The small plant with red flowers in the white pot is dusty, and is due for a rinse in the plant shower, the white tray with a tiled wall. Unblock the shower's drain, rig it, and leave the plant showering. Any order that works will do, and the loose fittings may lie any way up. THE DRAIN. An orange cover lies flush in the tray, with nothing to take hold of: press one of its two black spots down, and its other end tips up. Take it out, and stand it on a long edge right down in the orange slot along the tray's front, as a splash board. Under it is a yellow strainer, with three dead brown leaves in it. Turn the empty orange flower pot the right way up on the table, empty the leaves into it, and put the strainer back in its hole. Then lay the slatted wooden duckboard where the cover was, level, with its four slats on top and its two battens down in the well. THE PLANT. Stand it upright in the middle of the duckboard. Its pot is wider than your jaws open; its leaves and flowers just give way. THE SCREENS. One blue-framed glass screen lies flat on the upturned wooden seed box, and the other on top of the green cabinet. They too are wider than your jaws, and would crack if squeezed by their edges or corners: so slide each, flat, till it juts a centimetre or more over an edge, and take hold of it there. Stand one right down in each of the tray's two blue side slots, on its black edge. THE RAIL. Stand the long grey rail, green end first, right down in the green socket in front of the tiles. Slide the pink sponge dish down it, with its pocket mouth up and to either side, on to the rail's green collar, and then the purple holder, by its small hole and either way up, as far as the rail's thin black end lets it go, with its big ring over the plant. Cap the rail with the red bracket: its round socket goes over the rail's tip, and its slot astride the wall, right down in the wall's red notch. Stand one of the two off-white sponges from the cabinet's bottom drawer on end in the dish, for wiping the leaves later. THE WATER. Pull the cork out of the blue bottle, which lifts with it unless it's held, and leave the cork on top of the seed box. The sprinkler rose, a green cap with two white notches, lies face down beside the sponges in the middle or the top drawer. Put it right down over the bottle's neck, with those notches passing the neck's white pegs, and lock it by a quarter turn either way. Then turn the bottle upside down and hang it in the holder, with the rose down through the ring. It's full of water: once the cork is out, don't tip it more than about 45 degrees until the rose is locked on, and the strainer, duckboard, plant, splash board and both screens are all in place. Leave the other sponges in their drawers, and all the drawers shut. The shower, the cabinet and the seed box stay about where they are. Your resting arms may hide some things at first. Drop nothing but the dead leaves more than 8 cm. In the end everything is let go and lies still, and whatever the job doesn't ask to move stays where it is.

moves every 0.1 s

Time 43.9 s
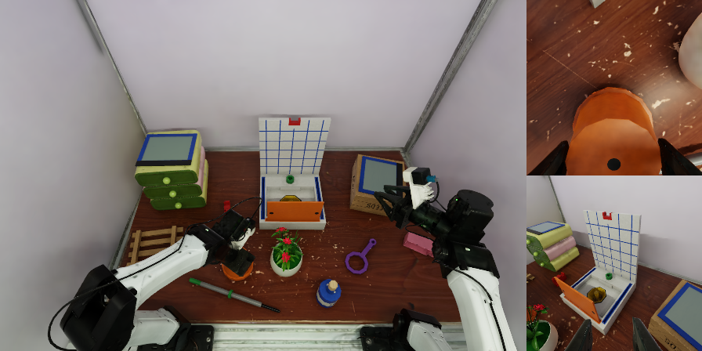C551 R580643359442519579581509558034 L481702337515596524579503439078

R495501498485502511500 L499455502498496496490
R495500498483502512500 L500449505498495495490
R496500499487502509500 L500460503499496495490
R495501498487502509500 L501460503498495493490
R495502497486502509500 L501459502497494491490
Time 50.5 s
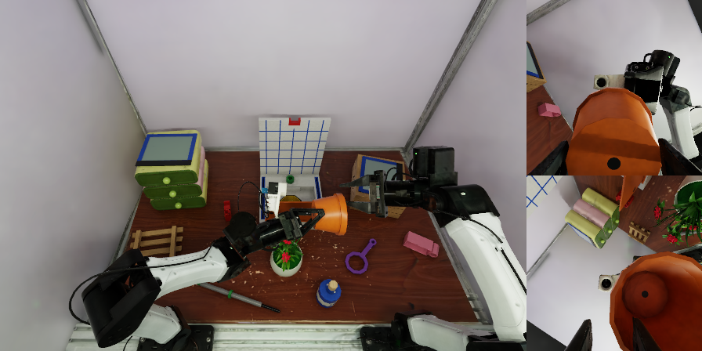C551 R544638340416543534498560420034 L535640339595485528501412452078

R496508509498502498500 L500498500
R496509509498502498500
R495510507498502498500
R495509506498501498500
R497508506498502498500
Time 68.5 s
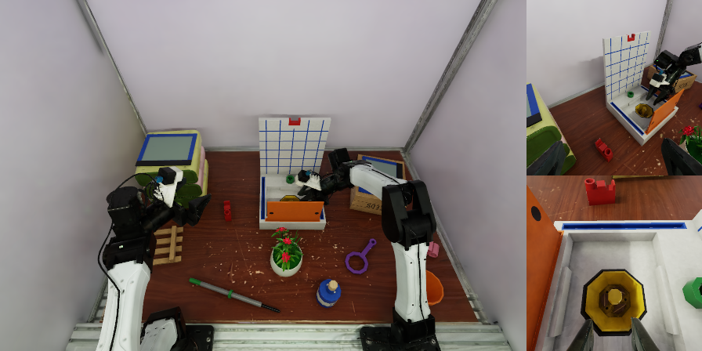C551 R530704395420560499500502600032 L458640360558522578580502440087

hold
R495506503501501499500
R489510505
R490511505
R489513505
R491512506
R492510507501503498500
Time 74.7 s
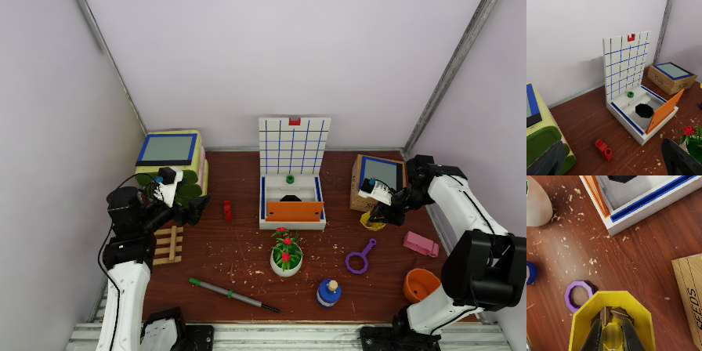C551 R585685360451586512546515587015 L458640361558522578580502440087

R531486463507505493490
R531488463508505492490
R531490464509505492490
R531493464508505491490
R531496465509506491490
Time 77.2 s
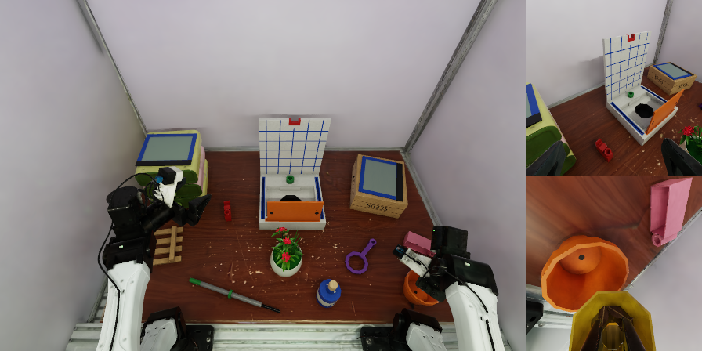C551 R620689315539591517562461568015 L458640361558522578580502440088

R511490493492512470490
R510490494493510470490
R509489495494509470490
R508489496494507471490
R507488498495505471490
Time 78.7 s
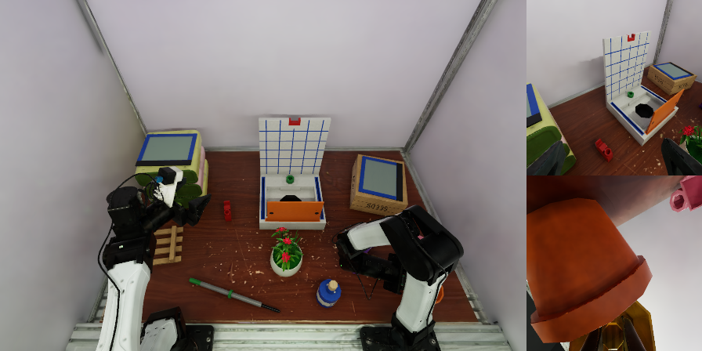C551 R616694316594530481530459586015 L458640361558522578580502440088

R502484505494495491490
R503482505496496494490
R503482505496496495490
R502482505495496495490
R503483504495496495490
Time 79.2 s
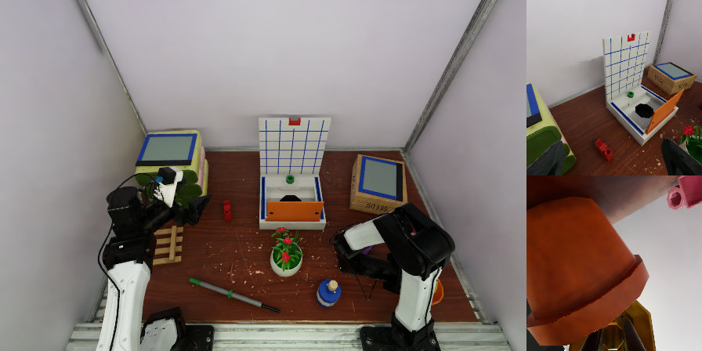C551 R616694317595526482528459587015 L458640361558522578580502440088

R502485503495496496490
R502488501496497497490
R501491500497498498490
R501494500
R500496499
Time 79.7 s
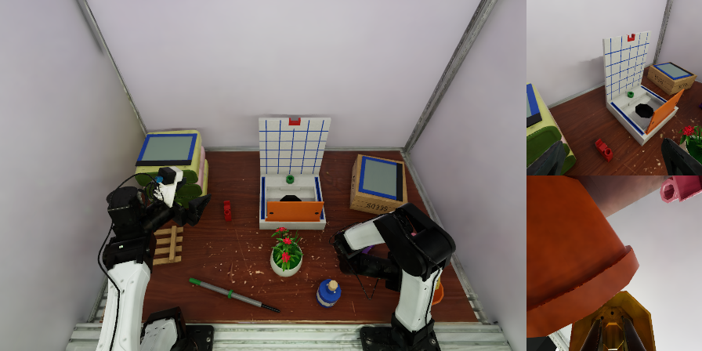C551 R616691318596523485524461589015 L458640361558522578580502440088

R500497499
R500497498
R500498498
R501498498
R501498498
R501498498
R501498498
R501498498
R501498498
R501498498
R501498498
R501498498
R500498498
R500498499
R500498499
R500498499
R500498499
R497491504500501503490
R494483510501501507490
R487483522504501514490
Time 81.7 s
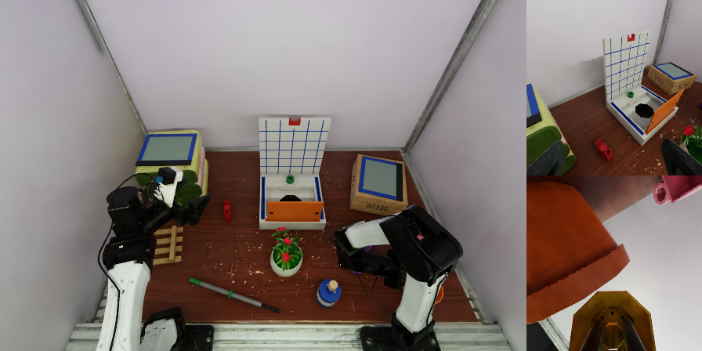C551 R615690320594530486527457586016 L458640361558522578580502440088

R483485530503500519490
R481485533501499520490
R480486533500497521490
R485491524499497515490
R483492526501496516490
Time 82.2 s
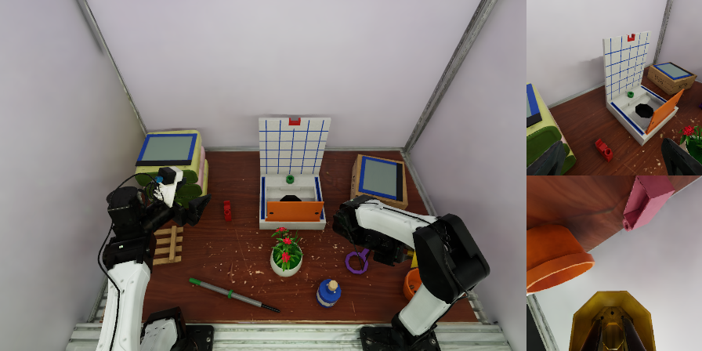C551 R608684332584553490536459584015 L458640361558522578580502440088

R481492530502496518490
R481492532505496517490
R478490536507495519490
R476490538507494521490
R476492538508494520490
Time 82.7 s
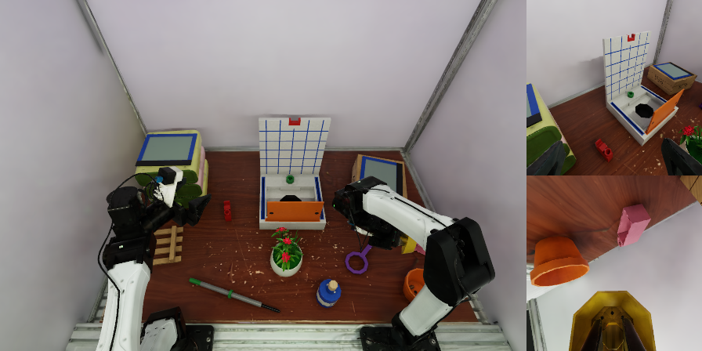C551 R602679341573568492540467586015 L458640361558522578580502440088

R473491542509493522490
R470491545510492523490
R471493545511493522490
R468495549511492523490
R464498553510491524490
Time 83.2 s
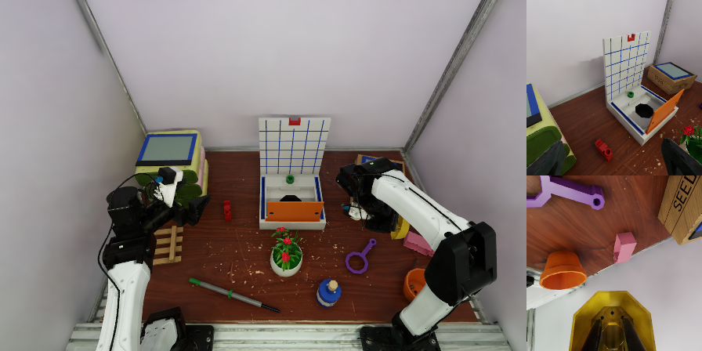C551 R595673349556583497540477589016 L458640361558522578580502440088

R466500553511492522490
R462505558511491523490
R458508560510490525490
R461508558511492523490
R458510561512492524490
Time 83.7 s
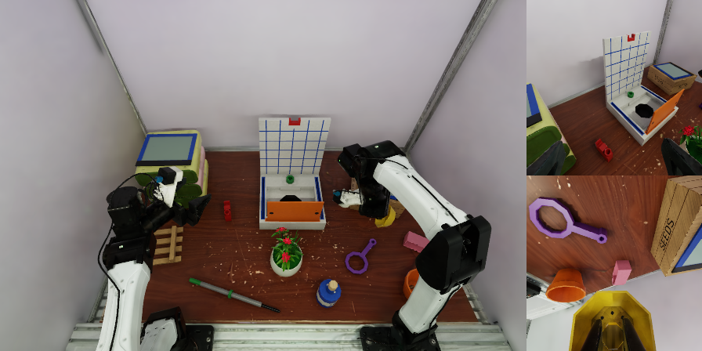C551 R586673358537593497536489593016 L458640361558522578580502440088

R455512564512492526490
R461510560514494522490
R467509555515495518490
R463511556515495520490
R456513565516494525490
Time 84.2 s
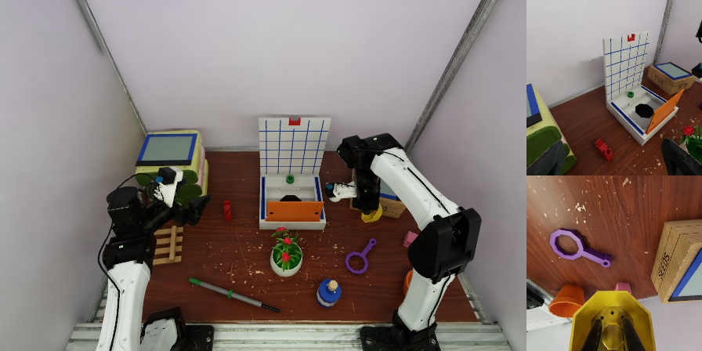C551 R578675362522597494532499595016 L458640361558522578580502440088

R461513564516496522490
R465512559517497519490
R461512561517496521490
R453513567517495526490
R458512565518496522490
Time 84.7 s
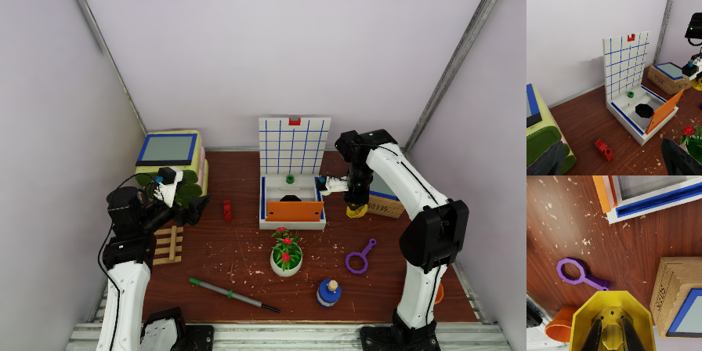C551 R569681370502600492528508596016 L458640361558522578580502440088

R464511561518497519490
R460511561518497522490
R452514567518496527490
R458512564519497523490
R463510560519497520490
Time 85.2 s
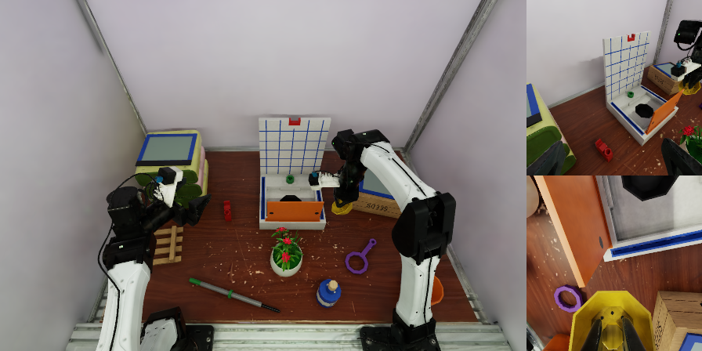C551 R560686376485598490524513596016 L458640361558522578580502440088

R459508561520497523490
R451511565520496528490
R457511562519497524490
R464507559519498520490
R459504559521497523490
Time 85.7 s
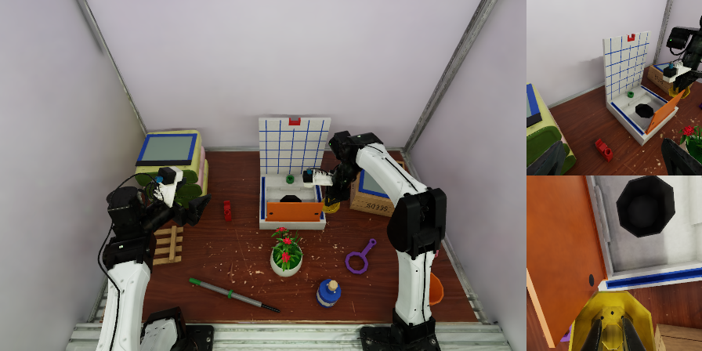C551 R552691380470595489520517597016 L458640361558522578580502440088

R450504562522496529490
R454504560521496526490
R448506556520495530490
R443506552521493532490
R439504550522492535490
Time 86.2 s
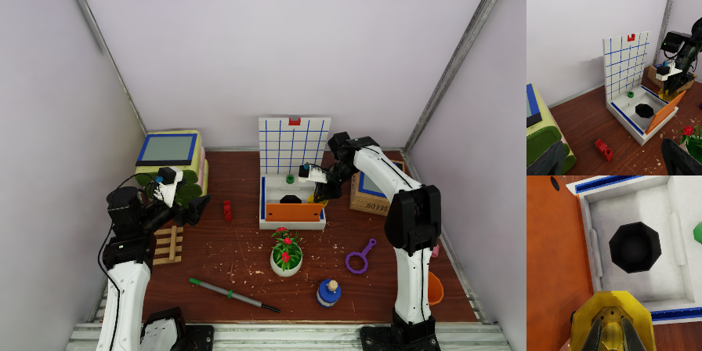C551 R541694386449585492514517597016 L458640361558522578580502440088

R438503548523491536490
R448500545523493529490
R453500540523493527490
R457500537522493525490
R460501535522494523490
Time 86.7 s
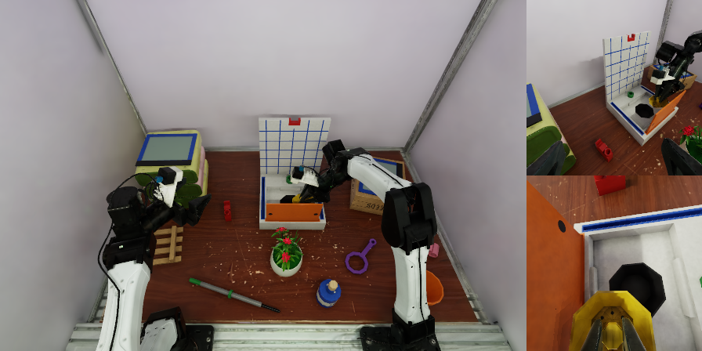C551 R530698388431572493506516599016 L458640361558522578580502440088

R466502533520495519490
R472503532519496516490
R476502532518497514490
R479503531518498512490
R480504530517498511490
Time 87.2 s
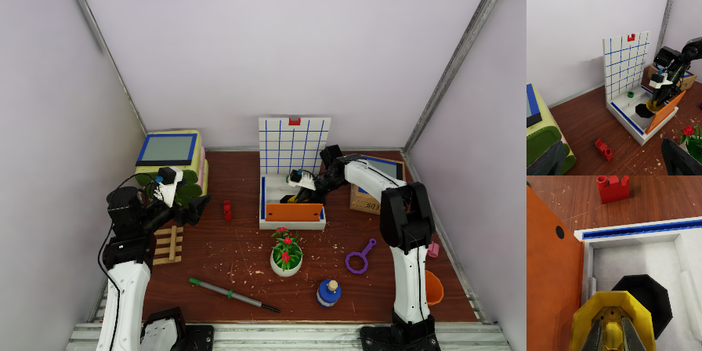C551 R526701388427568492503514599016 L458640361558522578580502440088

R480504530517498511490
R480504530516498511490
R480502530516498511490
R481500530516498511490
R481498530517498511490
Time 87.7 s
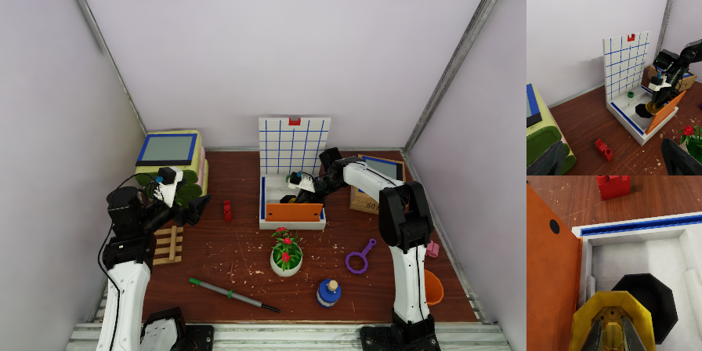C551 R526703388427567492503515599016 L458640361558522578580502440088

R481496530517498511490
R481496530517498510490
R481496530517498510490
R483495530517498509490
R486493529517499508490
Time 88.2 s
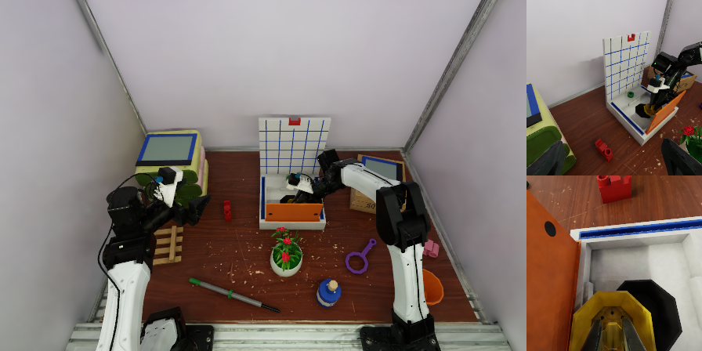C551 R524705388424565491501515599016 L458640361558522578580502440088

R489489529517500507490
R491488527516500506490
R493490523514500505490
R495492520512500504490
R496493516510501503490
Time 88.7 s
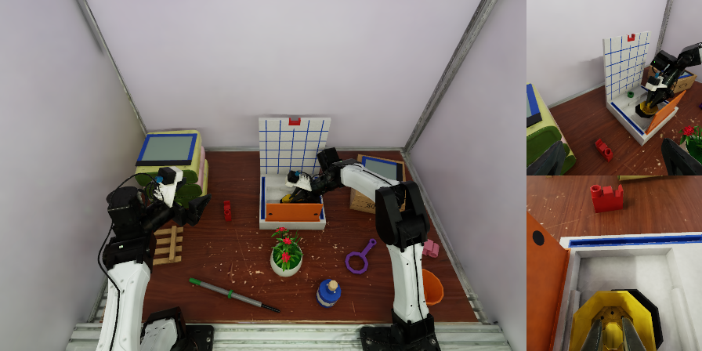C551 R522703392422562496500506600016 L458640361558522578580502440088

R497494513507501502490
R498496509505501501490
R500498505
R500499503
hold
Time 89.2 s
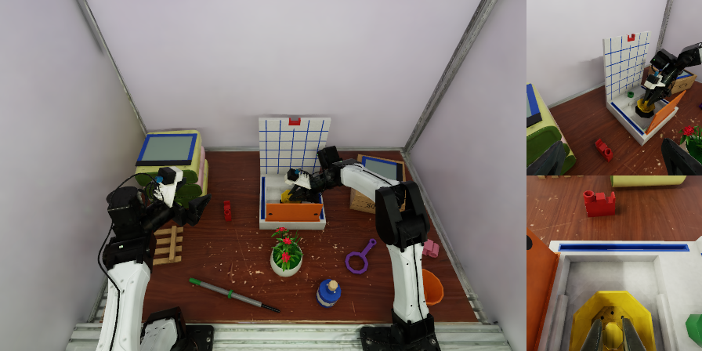C551 R521702395421561500500500600016 L458640361558522578580502440088

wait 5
R502503499
R502506500
R502507500
R502509500
R503512501499500499490
R503512501
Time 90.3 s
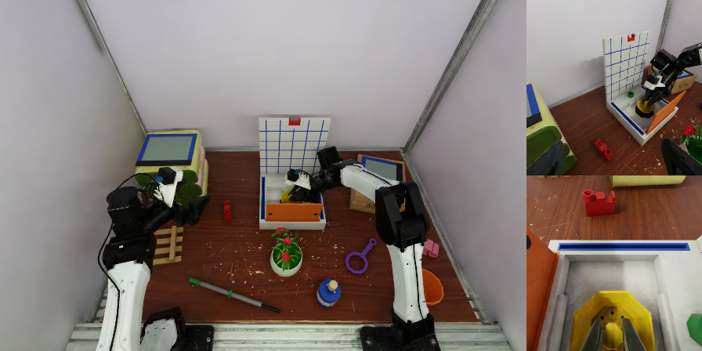C551 R521702395421561500500500600016 L458640361558522578580502440088

R503513501
R503515501498500500490
R503515502
R502515501
R502514500
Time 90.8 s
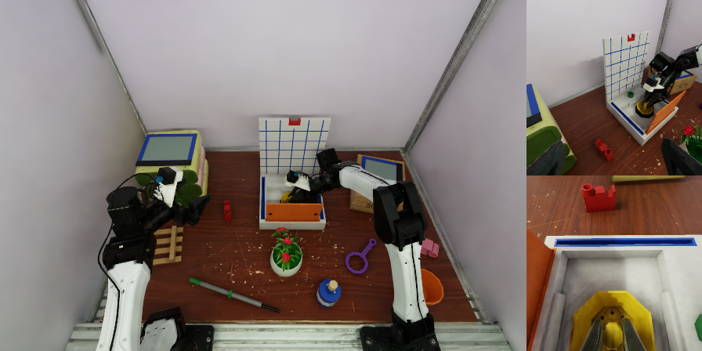C551 R521705395421561499500501600016 L458640361558522578580502440088

R502512500
R502512500
R501512500
R501514500
R502515499
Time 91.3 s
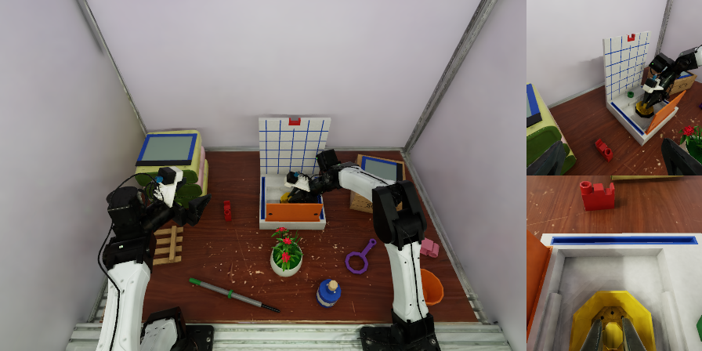C551 R521706396421561500500501600016 L458640361558522578580502440088

R502517499
R502518499
R502516500
R502516500
R502515500
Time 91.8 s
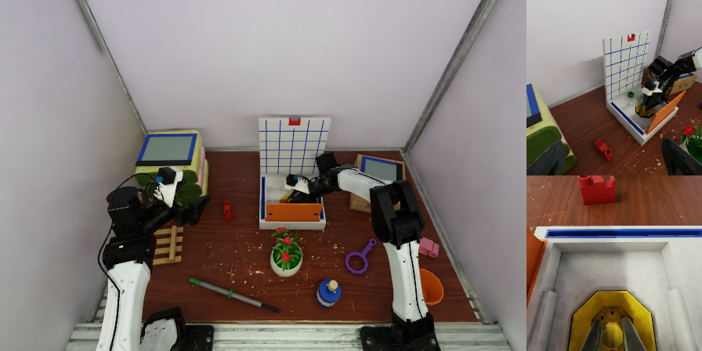C551 R521710396421561499500501600016 L458640361558522578580502440088

R502514499
R502512499
R502510499
R502509499
R502508499
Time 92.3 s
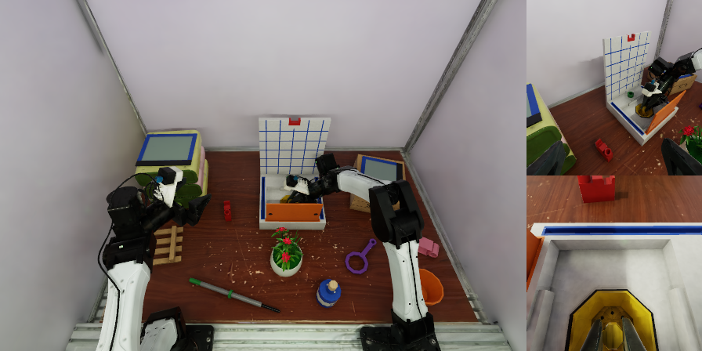C551 R521711396421561499500501600016 L458640361558522578580502440088

R502509499
R501508499
R501505498
R501505499
R501505499
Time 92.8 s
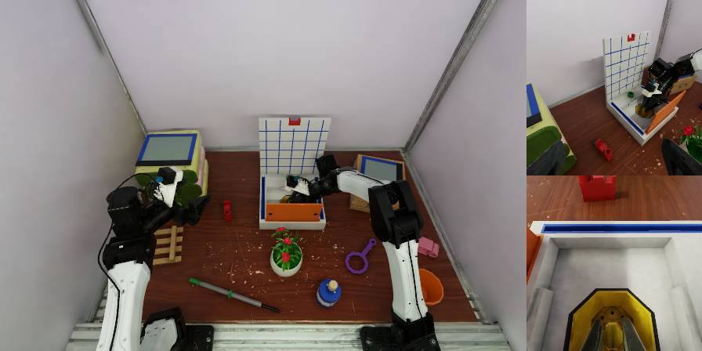C551 R521712396420560499500501600016 L458640361558522578580502440088

R501505499
R501505499
R501505499
R502505499
R502504499
R502504499
R501504499
R501504499
R501503499 L492513501497496501496
R501503499 L485527503494491502500
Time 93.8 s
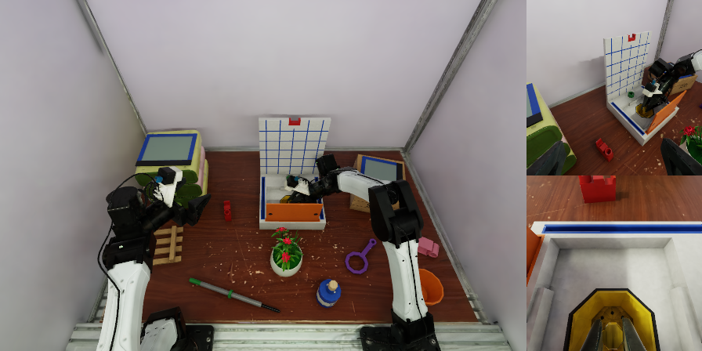C551 R521712396420559499499501600016 L457641361557523579581502441086

R500502499 L478540503491488503500
R500502499 L482537502492489503500
R501502499499501498517 L481536500492489504481
R501502499499501498517 L480537499492488505481
R501501499499501499513 L477544498490486505490
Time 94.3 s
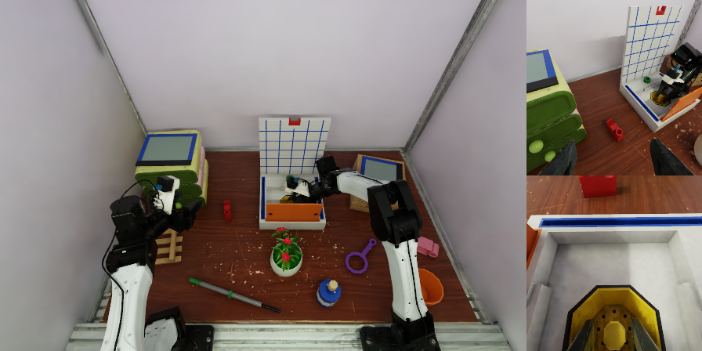C551 R521714395420560498500503600031 L449655362545533583588499453066

R499494501 L483535498492489504500
R508487501 L482535497492488504482
R517480501 L480536497492487504482
R525473501 L477542495491485504491
R531464500501504501500 L475544494490484504486
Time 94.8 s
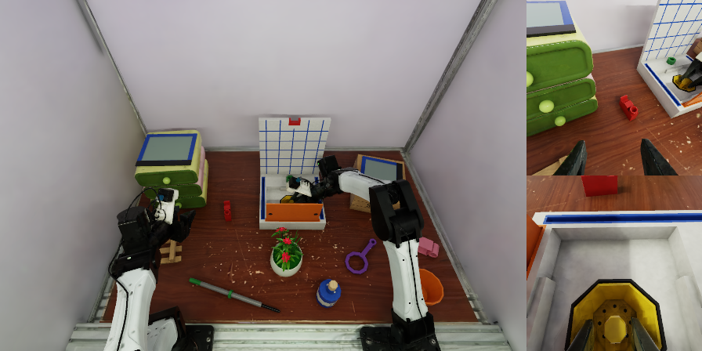C551 R524713395420560497500504600031 L443671361530545584594497467045

R535455500502507503500 L474541493490483505486
R534450500503509504500 L475538492491483505493
R533444501505513506500 L475537490491483504500
R529438502507515508500 L474537488491483503500
R523435501509516510500 L474536488491483503500
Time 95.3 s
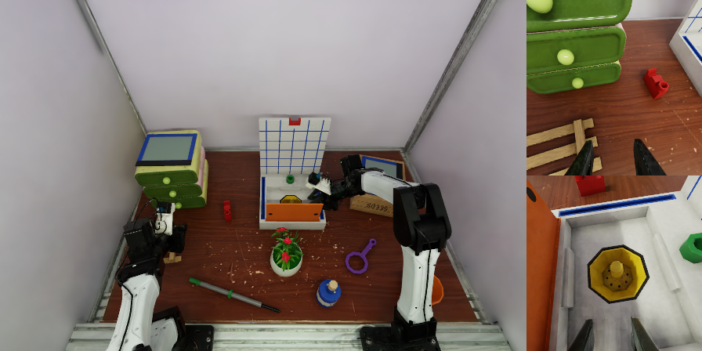C551 R540704392420560508516508598031 L434686358512558581599499486036

R520432500511516511500 L475534487492484503500
R519433497511516511500 L477533486491484502500
R519434494511515511500 L477534485491484502500
R513444499511511510500 L483524489494488501500
R514446497511511509500 L486524491494490501500
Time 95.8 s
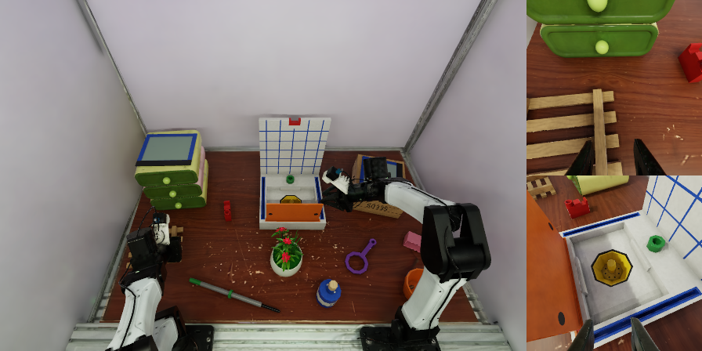C551 R550690387421554528535504593031 L426698353497567574600502503036

R516447493511511509500 L487525492494491501500
R520443486511513509500 L487530491493491500500
R515447494511510508500 L490523492494492500500
R515445494512510508500 L493512495498495501500
R517448491512511508500 L496503499501497501500
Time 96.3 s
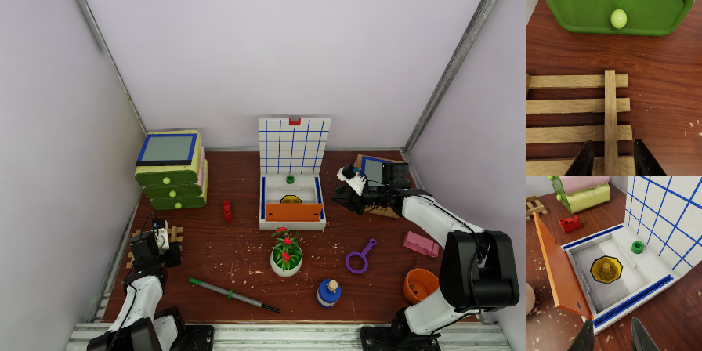C551 R558679381423548542549503587031 L423706351491572569599503510036

R521449484511513508500 L498502499
R523442483513514509500 L499503498
R523439484514514509500 L499503498
R522443484513514509500 L499503497
R521444482512513509500 L500502498
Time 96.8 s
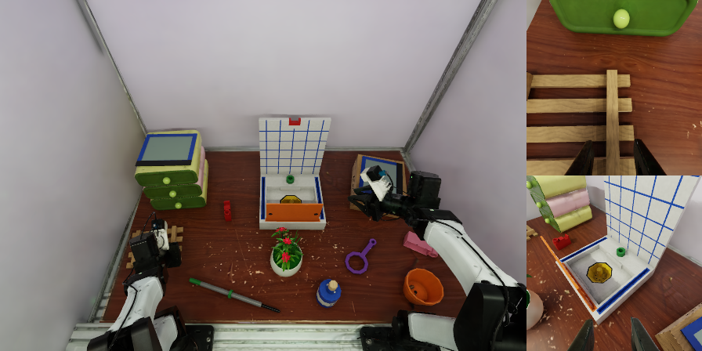C551 R569666373430539560566502575031 L422707351490572569599503511036

R519445481512513509500
R518448480512512509500
R512457484511508508500
R510461486511506506500
R507465487510505505500
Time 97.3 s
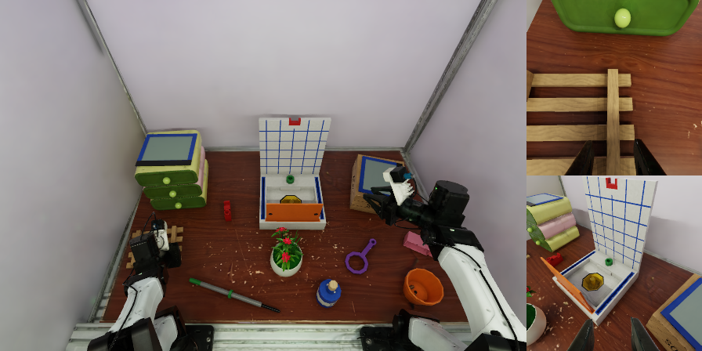C551 R577656366438529573577503564031 L422707351490571569599503512036

R506465486511504504500
R504465486511503503500
R503468488511502502500
R501471489510501502500
R501474489509500502500
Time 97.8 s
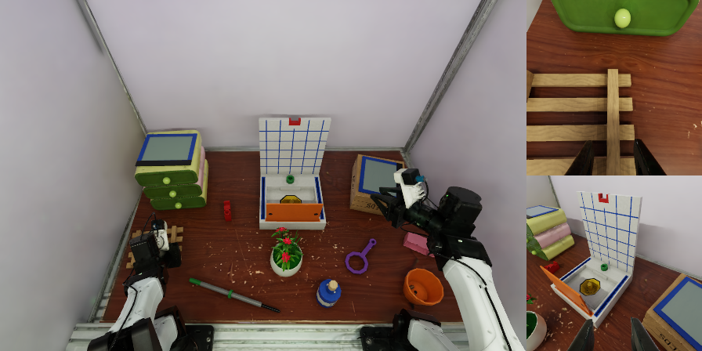C551 R581651363442525578581504559031 L422707351490571569599503512036

R501473490510500502500
R500473489510500501500
R499474489510500501500
R498474491510499500500
R498477493509498500500
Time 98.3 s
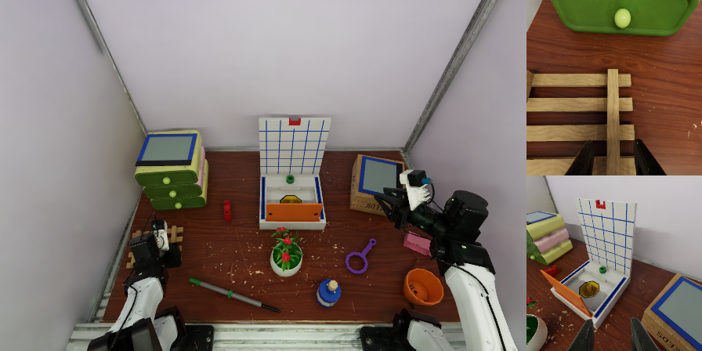C551 R582648361444522580582504557031 L422707351490571569599503512035

R497479494508498500500
R496479494508498499500
R496479495508498499500
R496479495508498499500
R497481495508498499500
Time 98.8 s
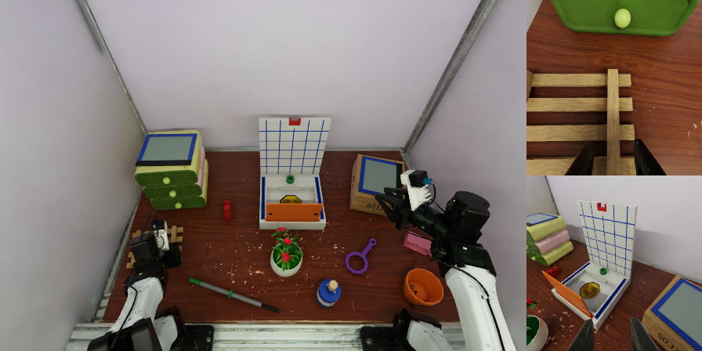C551 R582647360444520580582503557031 L422707351490571569599503512035

R497483497507498499500
R499488499505499499500
R500493501
R501495501
R501496501
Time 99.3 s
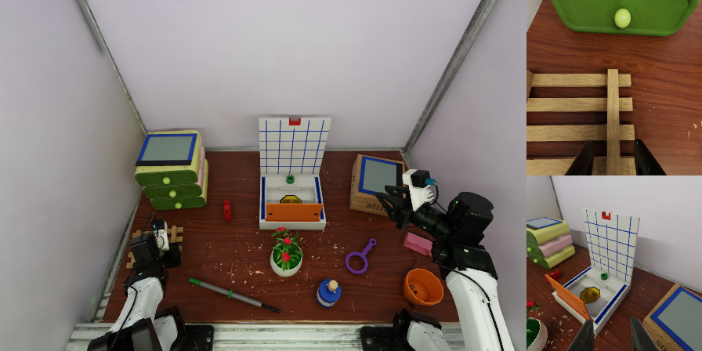C551 R581644360442517580581500558031 L422707351490571569599503512035

R501497501
hold
hold
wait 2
L498501510502500501500
L496503518504500502500
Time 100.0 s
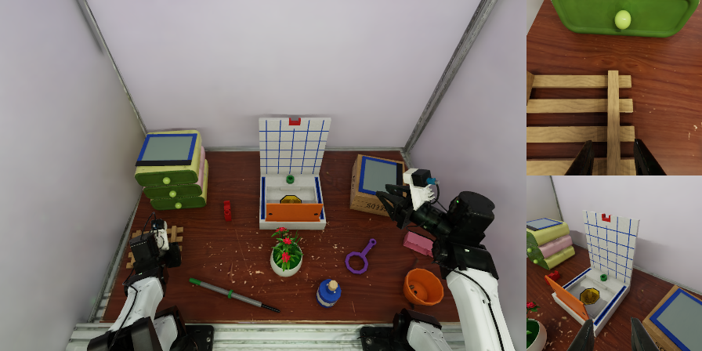C551 R581642360442516580581499558031 L422707352490571570599503511035

L495503518504499502500
L496505517503499502500
L496503515503499502500
L496506514
L497504511
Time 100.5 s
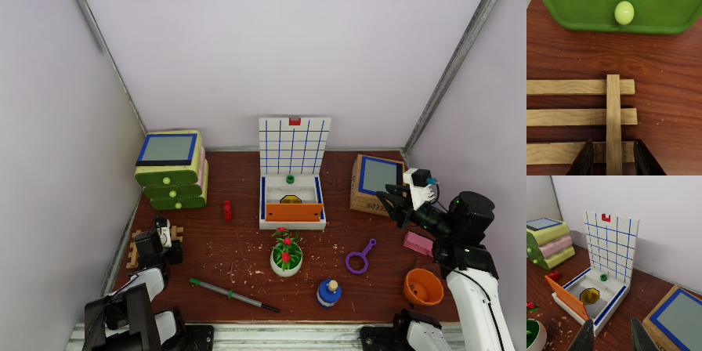C551 R581643360442516580581499558031 L422712355490572569599504511035

L497501511502500501500
L497501511
L498503510
L498503510501500500500
L499502510501500500500
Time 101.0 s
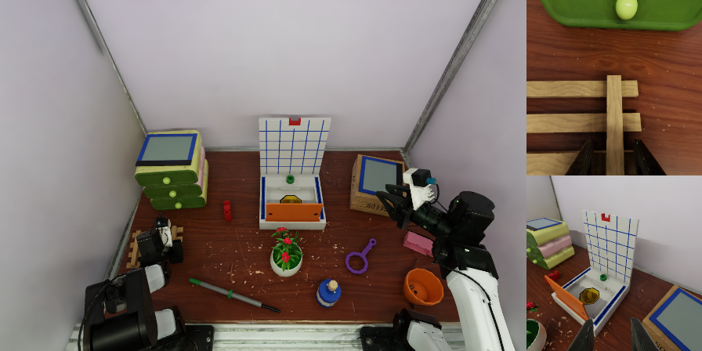C551 R581643360443516580581499558031 L421714357490572568599504511035

L499502509
L499500509
L498498508
L498498506
L498498506
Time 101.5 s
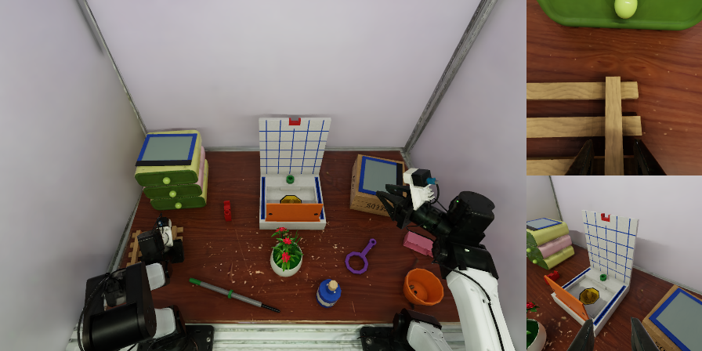C551 R581643360443516580581499558031 L421715358490572569599504511035

L498498506
L498498506
L499497505
L499497504
L499498503
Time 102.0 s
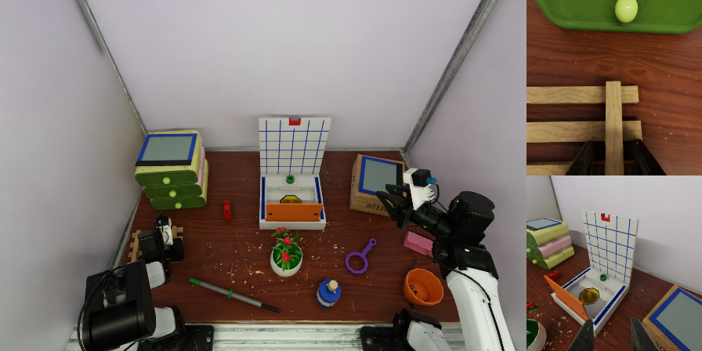C551 R581643360443516580581499558031 L421715359490572569599504511035

hold
hold
hold
hold
L500500500499500500470
